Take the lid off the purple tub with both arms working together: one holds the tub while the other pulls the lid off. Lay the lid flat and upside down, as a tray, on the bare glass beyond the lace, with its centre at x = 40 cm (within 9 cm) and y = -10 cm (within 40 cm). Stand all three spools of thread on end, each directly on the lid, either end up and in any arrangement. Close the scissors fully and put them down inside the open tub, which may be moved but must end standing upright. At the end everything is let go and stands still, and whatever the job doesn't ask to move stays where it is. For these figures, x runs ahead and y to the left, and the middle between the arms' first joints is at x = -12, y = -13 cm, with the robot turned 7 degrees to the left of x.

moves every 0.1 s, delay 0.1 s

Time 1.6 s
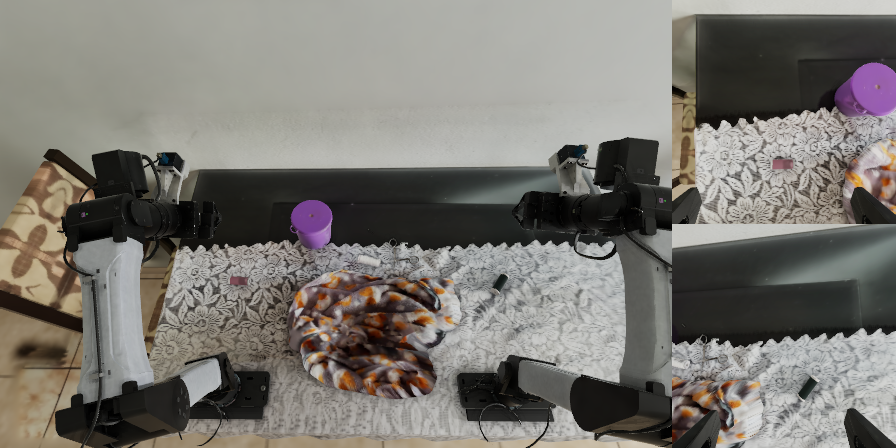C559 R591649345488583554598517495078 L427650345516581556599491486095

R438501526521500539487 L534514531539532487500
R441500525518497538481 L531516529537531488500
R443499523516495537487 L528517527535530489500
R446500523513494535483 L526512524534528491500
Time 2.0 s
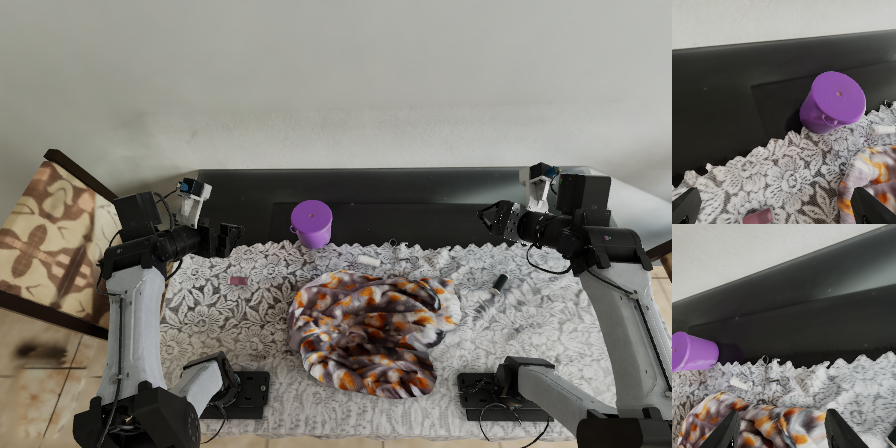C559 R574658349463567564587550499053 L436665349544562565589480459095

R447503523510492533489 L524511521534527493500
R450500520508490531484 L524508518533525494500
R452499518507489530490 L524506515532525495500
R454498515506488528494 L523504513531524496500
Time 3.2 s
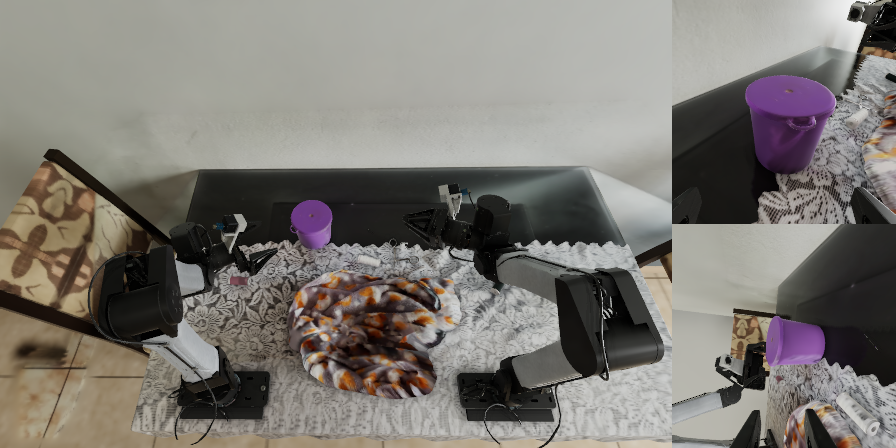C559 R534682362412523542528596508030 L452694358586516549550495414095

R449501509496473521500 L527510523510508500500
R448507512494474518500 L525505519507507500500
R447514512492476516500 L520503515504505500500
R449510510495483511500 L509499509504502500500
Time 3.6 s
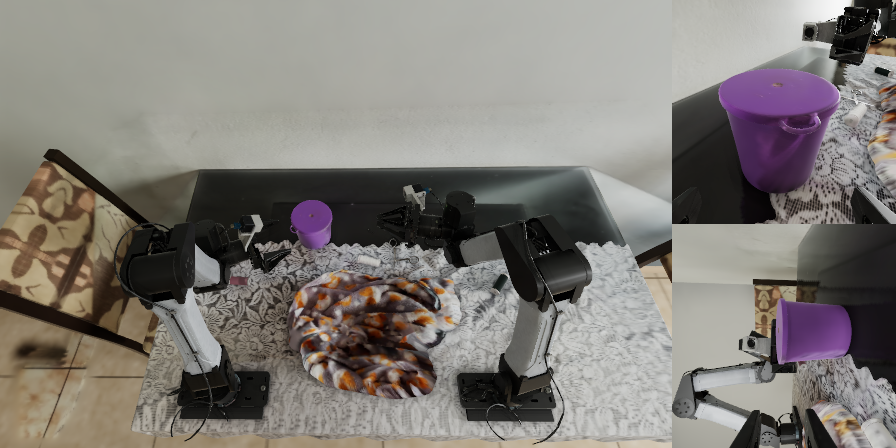C559 R518690368402509519509600500030 L461700362590513541541498409095

R451505509498490507500 L504498507503500501500
R463495503502494504500 L502498505
R473492502504496503500 L501498504
R486495502503499502500 L501497503
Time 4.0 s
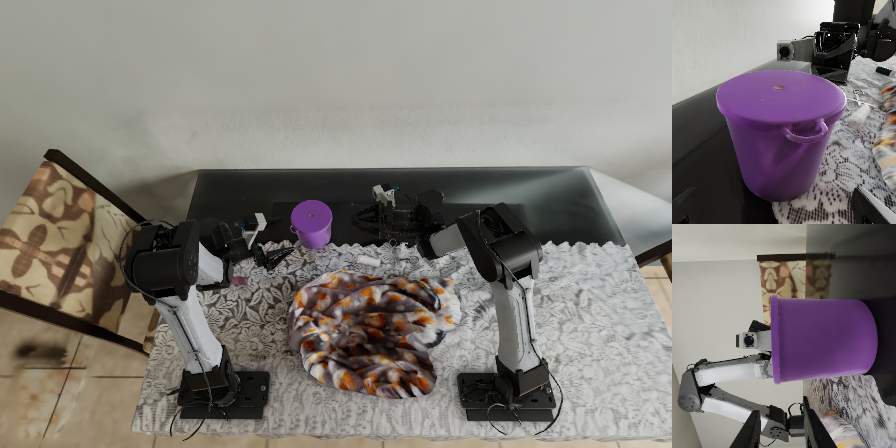C559 R504693370400502506502600497030 L462701363590513541541499409095

R494500503 L501497503
R497502503 L501497503
R497501502 L501498502
R497501502
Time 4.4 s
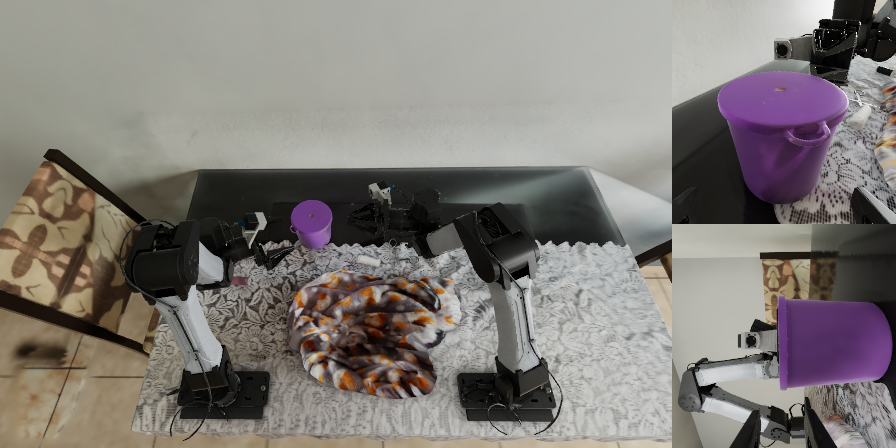C559 R502693370400502506502600497030 L462700364591513540541499409095

R497501502
R497501502
R497499501
R498498500
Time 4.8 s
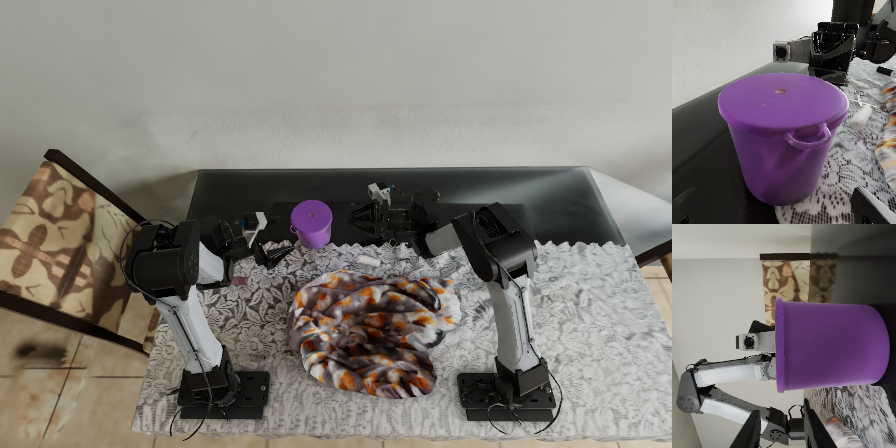C559 R502693371400501506501600498030 L462700364591513540541500409095

hold
hold
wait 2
L507502506501499500500
L514503512503497500500
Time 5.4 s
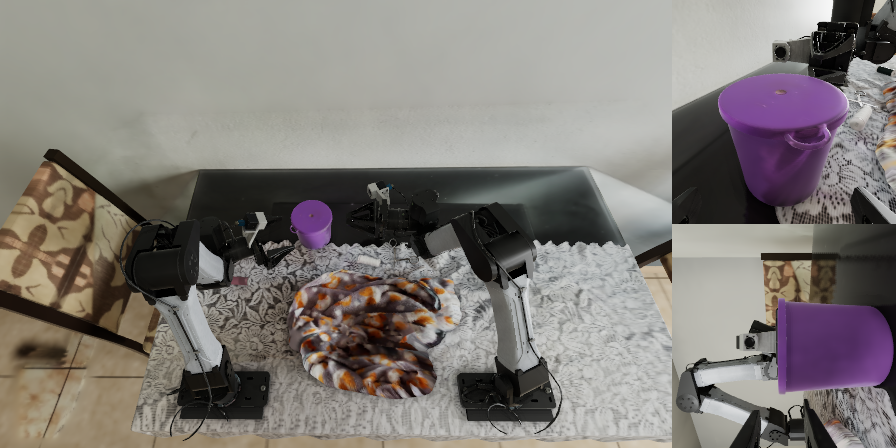C559 R501693371400501506501600499030 L462700364591513541541501409095

L523508515502497499500
L527510516501497499500
R500500501 L523508515500498499500
L519506514
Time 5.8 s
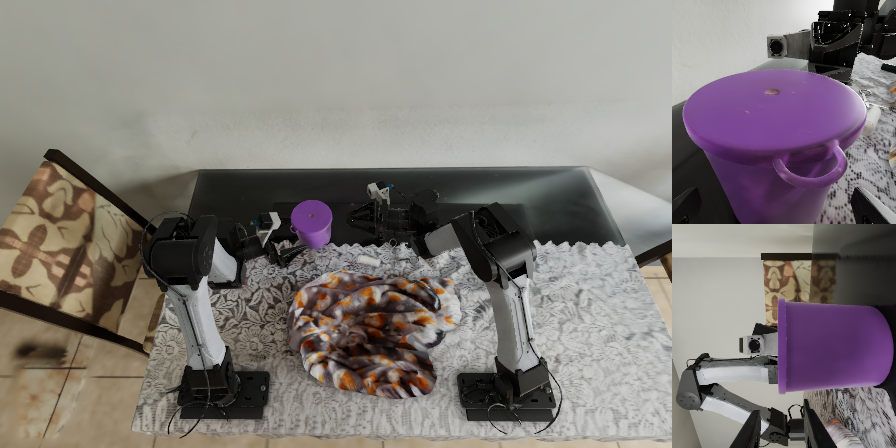C559 R501693371400501506501600499030 L471704366591512540540501408095

R494502503499501499500 L512504510500498499500
R488504504 L508504507
R482506504 L504503504498499499500
R479508503 L502501503
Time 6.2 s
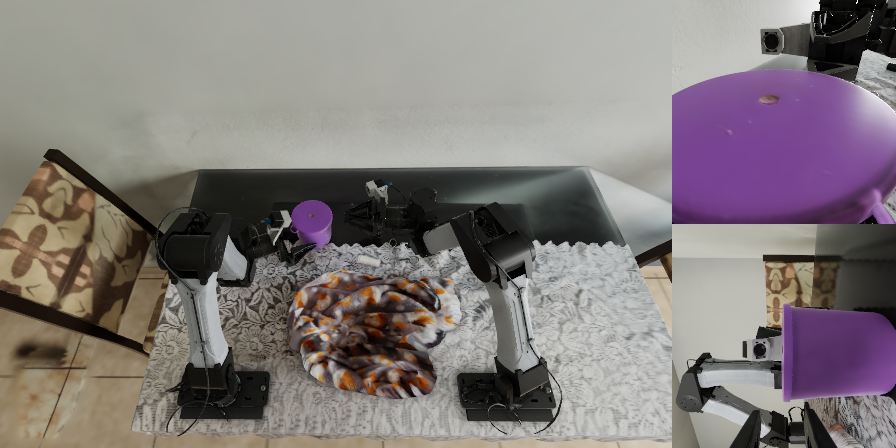C559 R499692372400500506500600500030 L476705369591512540540502408095

R481509501 L500501502499500500475
R484508501 L500502501499500500475
R489506501498500499500 L500502501499500500468
R493506501 L500502500498500500468
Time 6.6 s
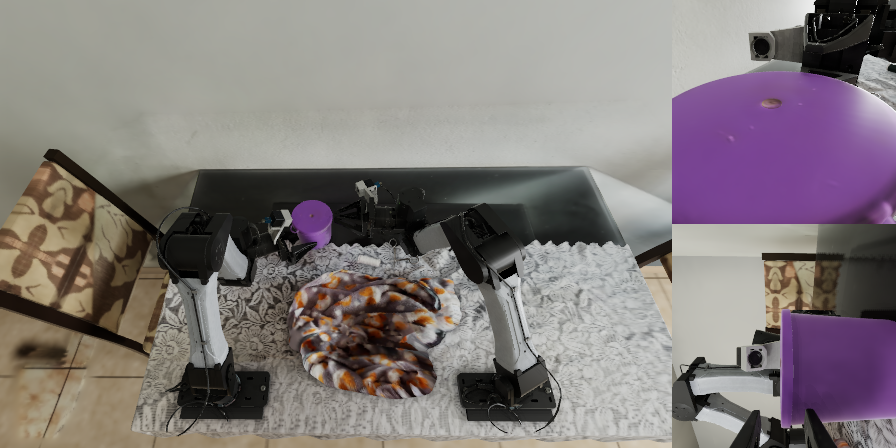C559 R493692372400500506501600500030 L476705369591512540540502408093

R496506501498500499482 L500502500498500500468
R498507500498500499482
R498506500498500499478
R498505499498500499487
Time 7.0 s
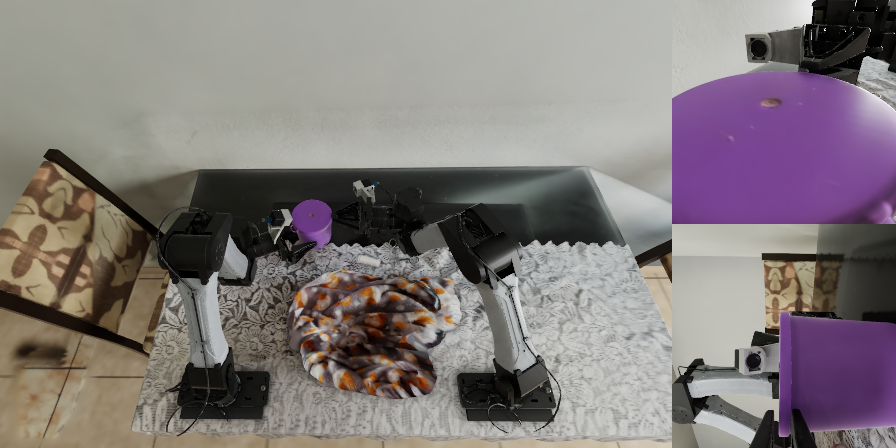C559 R492693373400501506501600500010 L476705370591512540540502408093

R497506499498500498494
R497510499497500496494
R500502498497500492494
R503494497497500488494 L500502499
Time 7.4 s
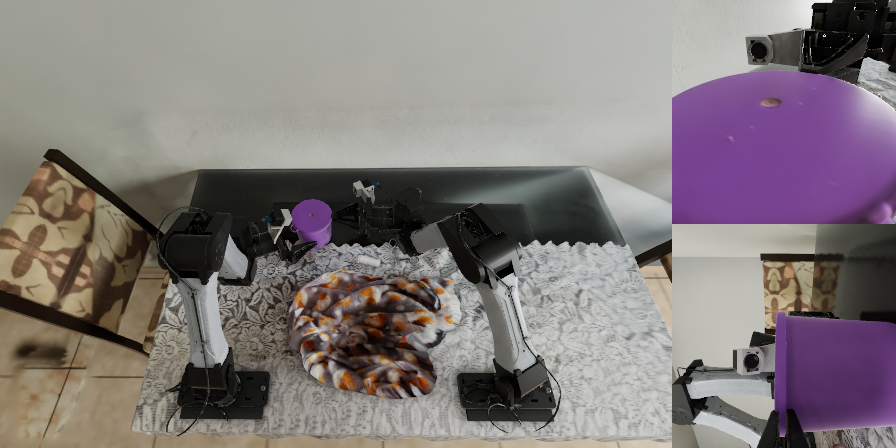C559 R492693373400501506501600500006 L476705370591512540540502409093

R506492496496500485494 L500502498
R508491495495500483494 L500502498
R509488494496499484494 L500502498
R509486493497498485494 L499502499
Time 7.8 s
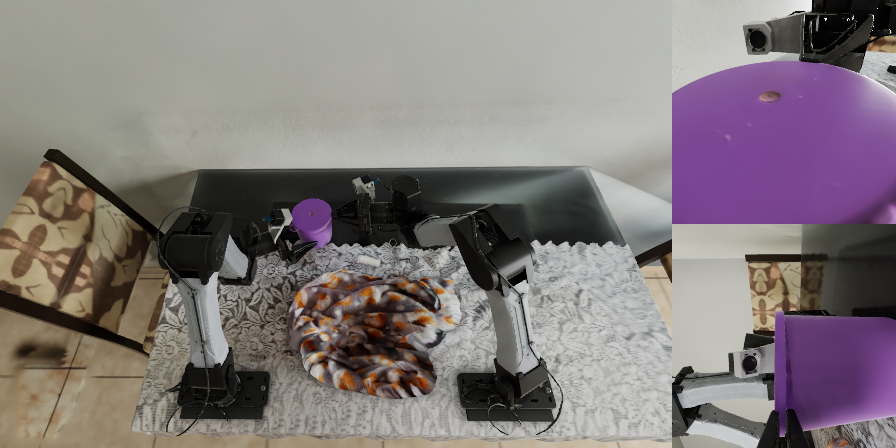C559 R492690373401513506513599497006 L477705370591512540540501408093

R519479493498498491494 L498502499
R529470494500498496494 L498502499
R529469495501499499494 L499502499
R528471499503500501494 L499501500
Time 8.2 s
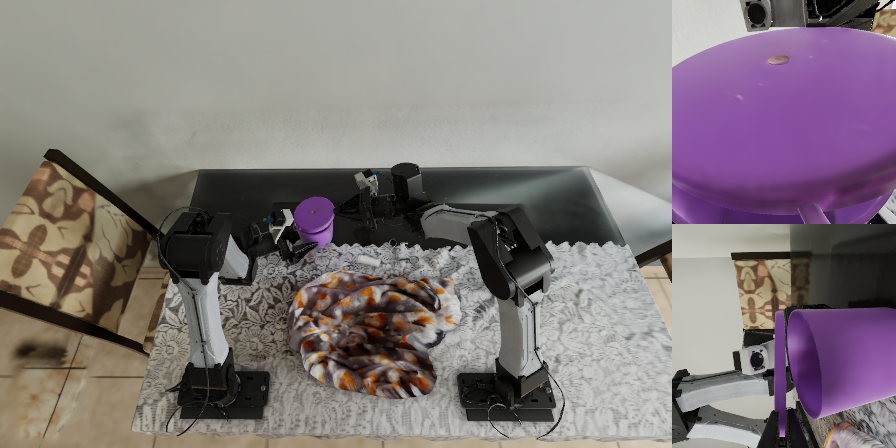C559 R495685372402521505521598495006 L477705369591512539539502408093

R518480496503499501494 L499501500
R510488492502497501494 L499502499
R507491490501497501494 L499501499
R506491491501497501494
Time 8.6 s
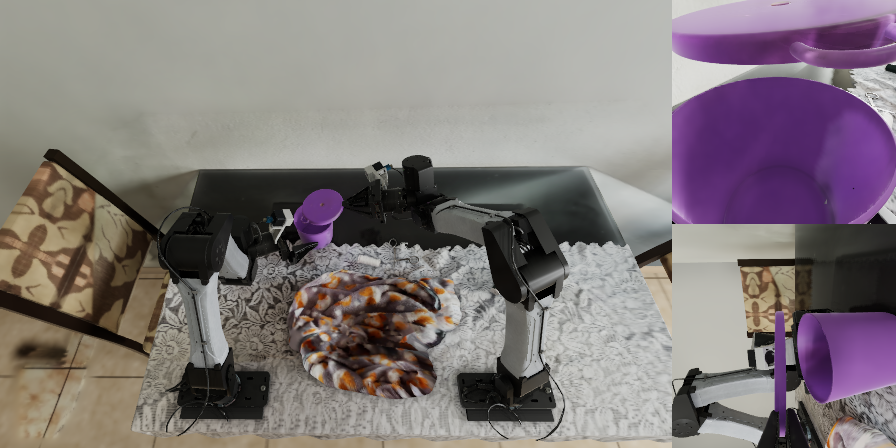C559 R499681374403521507521598496006 L477705369591512539539502408093

R506490492502498501494
R506489493502498501494
R505489494502498501494
R504491497
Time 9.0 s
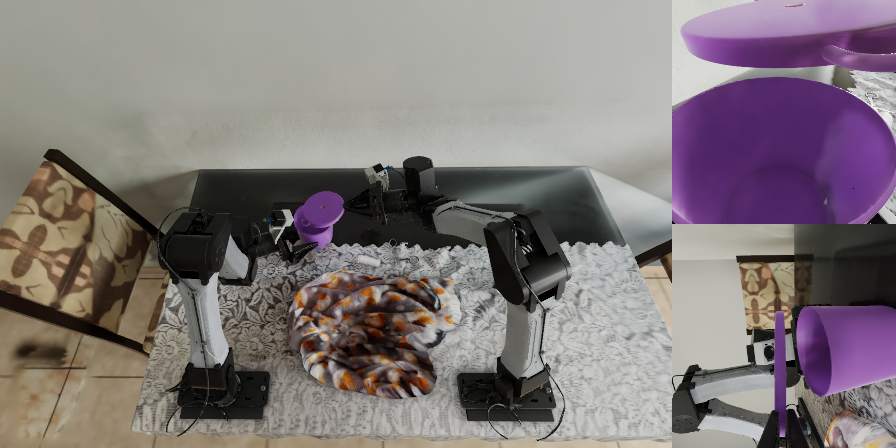C559 R500680372402521506521598496006 L477705369591512539539502408093

R502496499
hold
R500503500
R500502500
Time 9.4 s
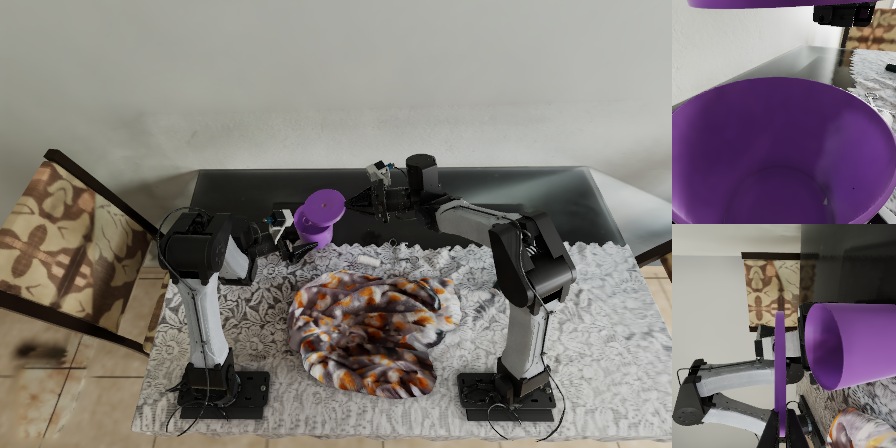C559 R500678372402520505520598498006 L477705369591512539539502408093

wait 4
R509498511513502498494
R518494521526503496494
R538492533545507490494
R553489542560510486494
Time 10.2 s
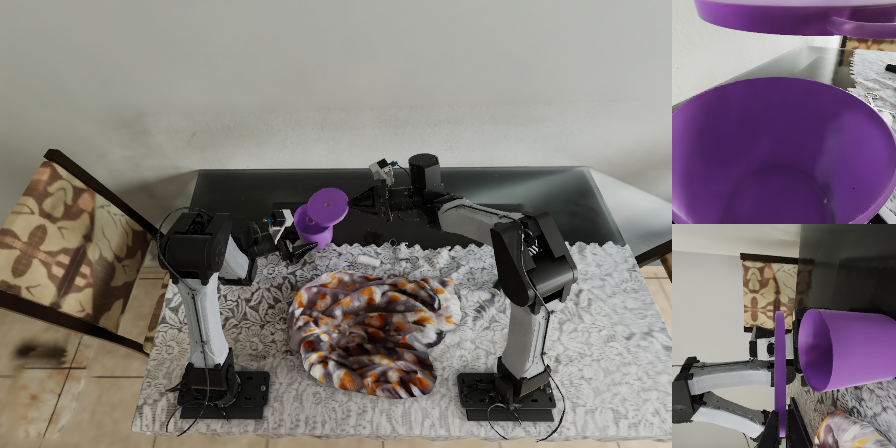C559 R504679374403522508523597509006 L477705369591512539539501408093

R557484542571512481494
R555485538575513478494
R550493529572513473494
R547495526570513469494
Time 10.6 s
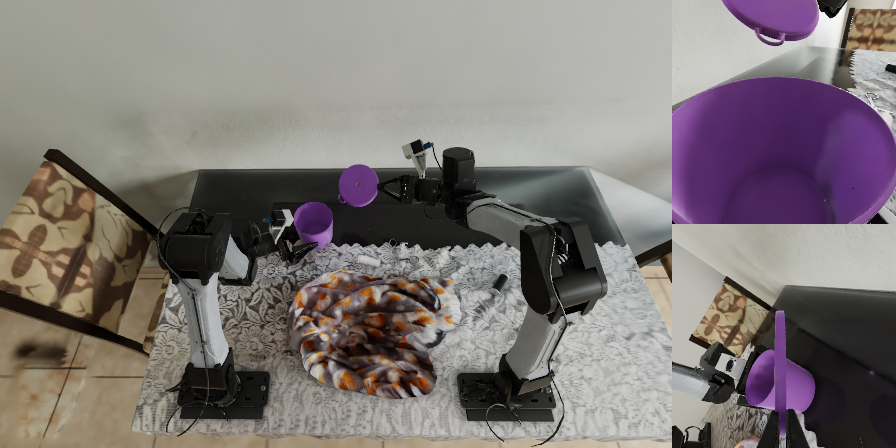C559 R523675384410527535543569558006 L477705369591512539539501408093

R546494521568513464494
R547489520567514461494
R549487517565516457494 L499501500500500500514
R549487515562517454494
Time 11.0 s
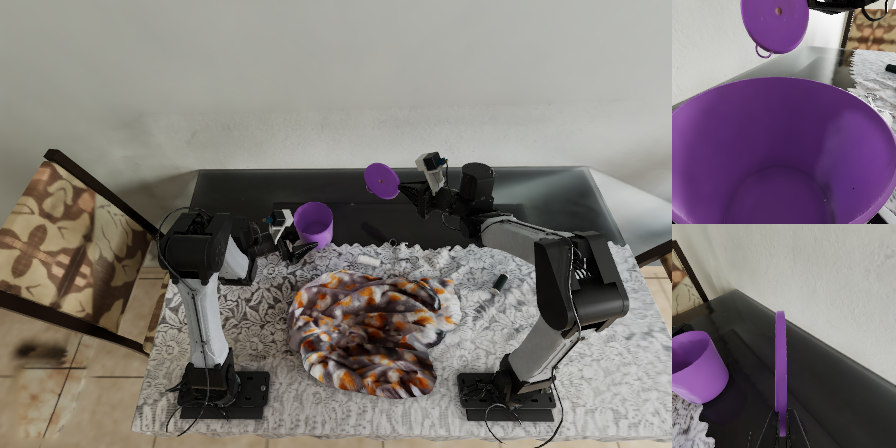C559 R537678386425528560564508577006 L477705369591512539539501408093

R549489512557518450494 L500502499
R550490510554519447494 L501498500503501500500
R547489506550520445494 L495483495505503500500
R544488503548521444494 L487472488505504500500
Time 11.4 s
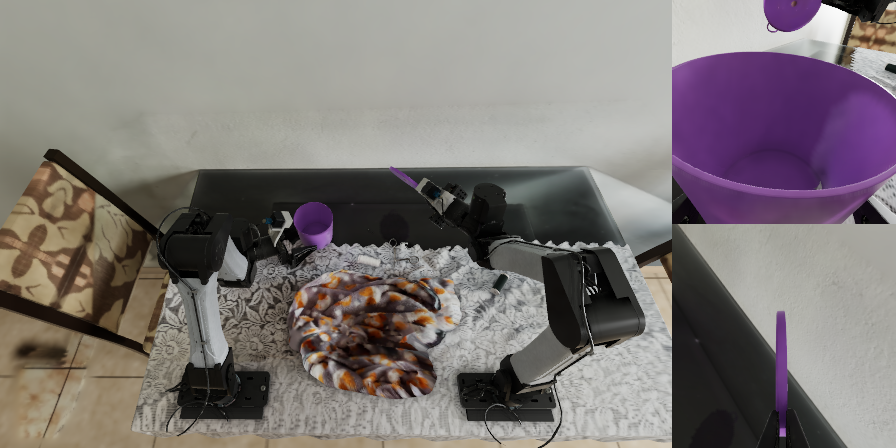C559 R550680385447525581558441557006 L476709368591516539541492409094

R541494500542521445494 L480459484504503500500
R540501498538520447494 L480447484506504500500
R531525499522515453494 L488443491510505503500
R525549501507511459494 L495447496510505505500
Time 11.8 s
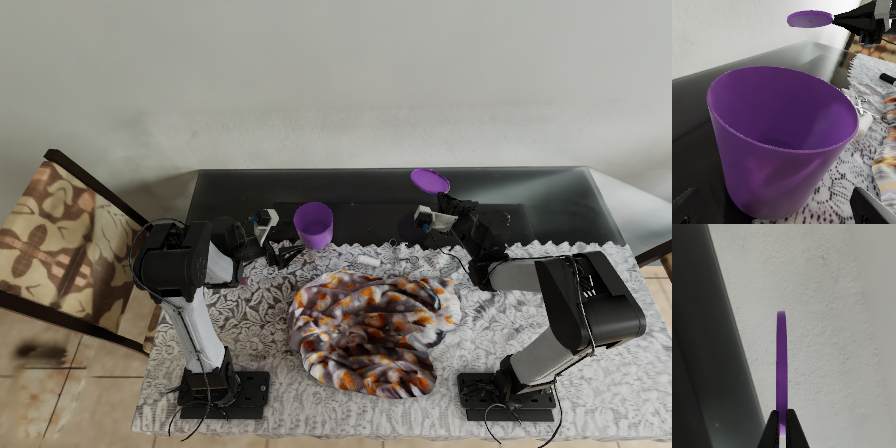C559 R561684382472518594520405524006 L468701364589518541544486411094

R513560506490506473506 L505460497506505508493
R504563509479503485500 L510467500504504510493
R499554510477502492509 L514470502503504512489
R498549508478502494500 L516471502502503514493
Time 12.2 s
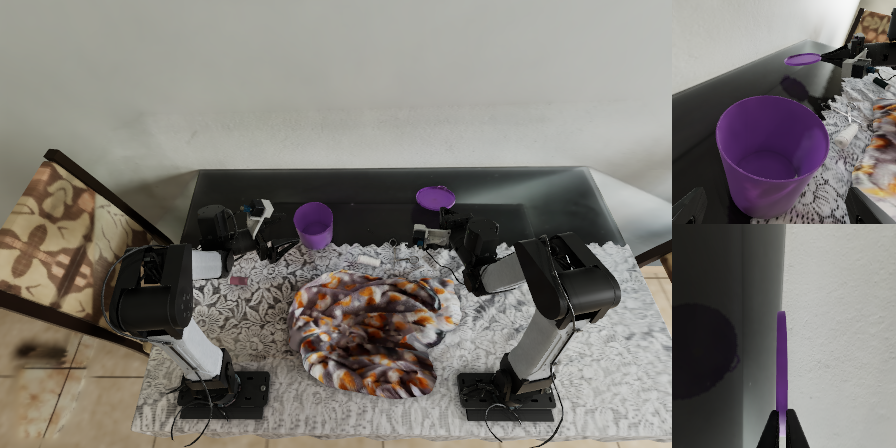C559 R566702382482533593494406533006 L467691363588525540544485412086

R499546501479501495514 L519471502502504516488
R499544497479501495500 L520470502502504518491
R499534498484501497496 L522472502501505521486
R499525501489502498491 L524475502501506523490
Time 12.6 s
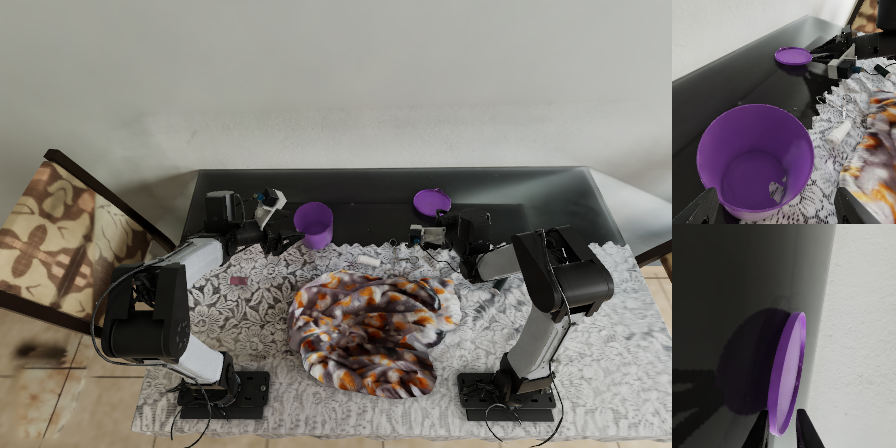C559 R565711384484549586491413548017 L472686362584540536545485412071

R499516502494502499500 L529486501499509528483
R499511503496502499500 L532496500497511531487
R502507490497502500500 L535500497497515535485
R504505478496502500500 L534503493497517537491
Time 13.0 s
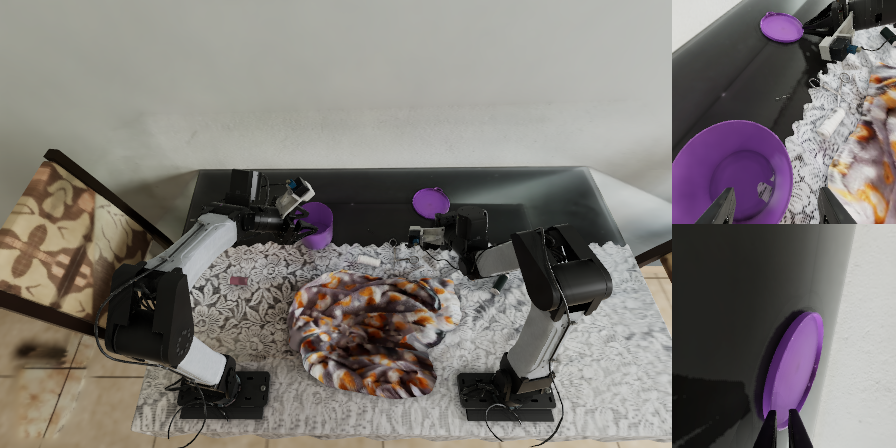C559 R566713384485554583490416553010 L482683361573564525541489409051

R509498465491507503500 L531500486499521539495
R512487462487512506500 L529495481501524540500
R515483475482526517507 L530496480502528540500
R517491484477538526507 L532499480502531541500
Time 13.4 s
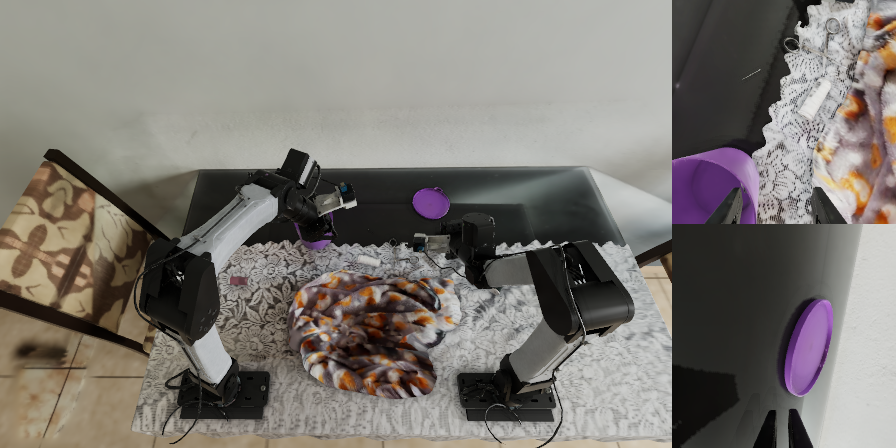C559 R568709375487558580495419558011 L494685356546588508524496403045

R520509486471546532508 L534505485503532538500
R523517485468550534505 L535508488503531535500
R523522480465552534508 L535510493504527528500
R521522478464552534506 L537510499506524523500
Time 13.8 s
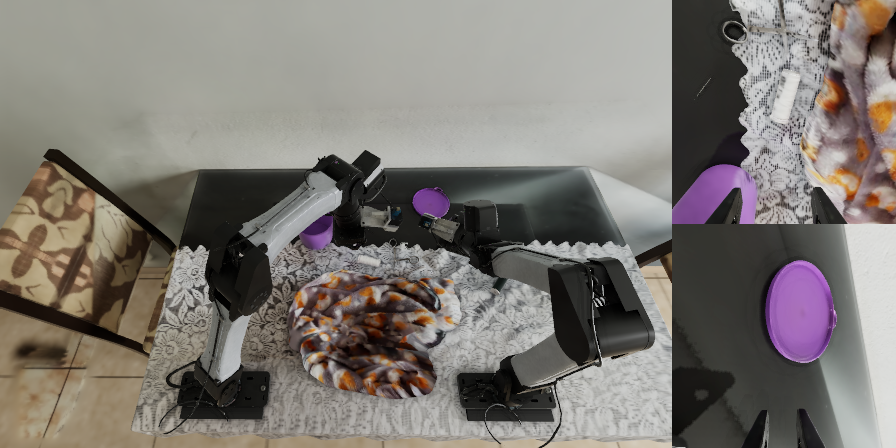C559 R572706373496572569541438567021 L508689351511599499495499400045

R525519474465555533511 L530518501505518516500
R527520468465557531508 L524526502504513512500
R529516458465559527513 L513525499502509507500
R530509454466560524510 L512517501502507503500
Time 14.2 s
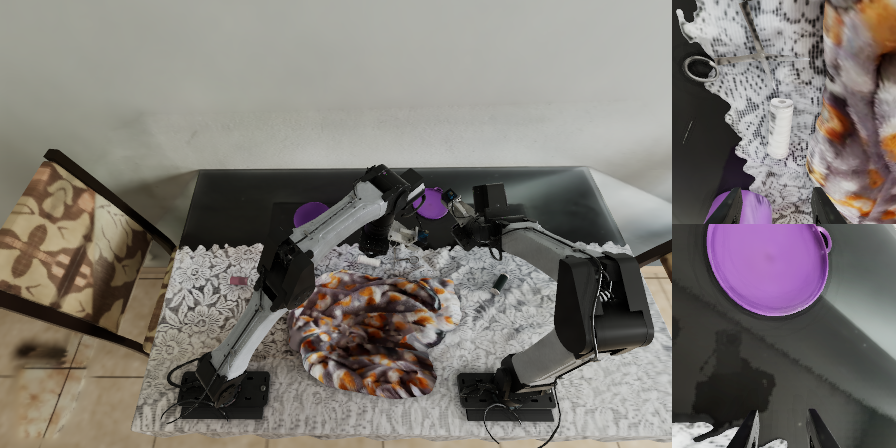C559 R581707370501587549585474545034 L517698349491600499480498402045

R531498445468561521507 L512505503503506498500
R531489438469562519500 L514499504504505496500
R529482427469561515500 L515498503503505496500
R525471421470560512500 L515498504503505496500
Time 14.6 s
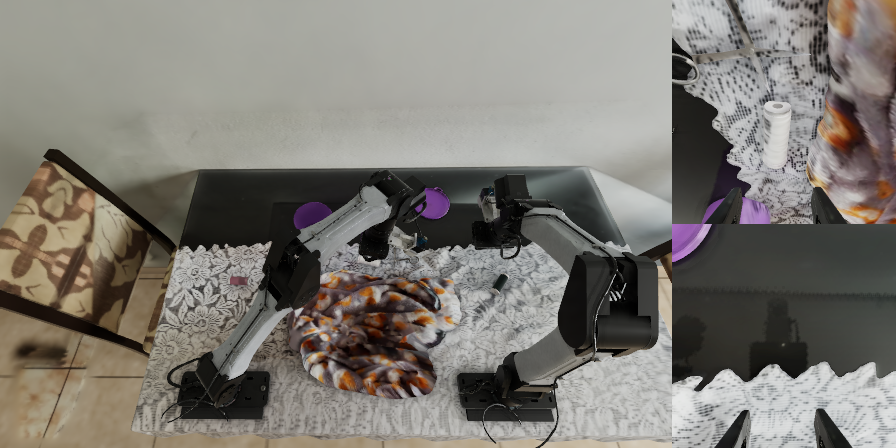C559 R591705357501597523600500493043 L516701349487599499480496402045

R520467427475552509500 L515498504503505495500
R516468434478545507500 L515497504504505495500
R510491457481530506500 L515496503504505495500
R507513478483519506500 L512496503503504496500
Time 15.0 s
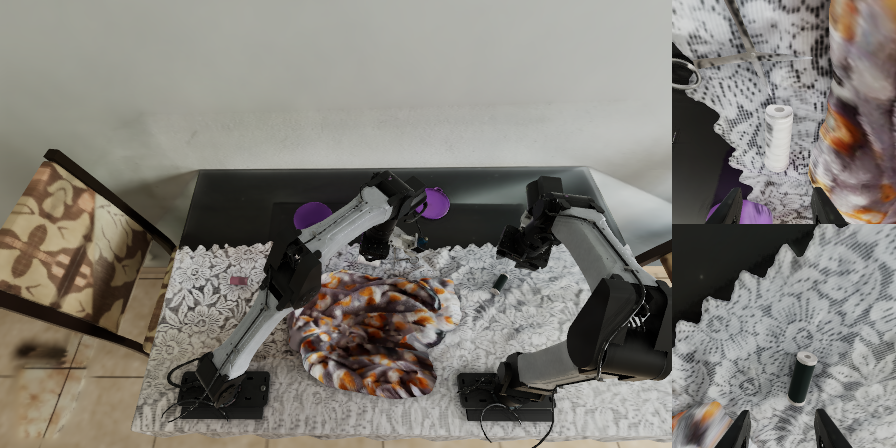C559 R599696339498600506585505447043 L517702349487599500478497402045

R503522491486510505500 L508496502502502497500
R502524495488506504500 L504496503
R501514497492504502500 L501499502
R501507497495503500500
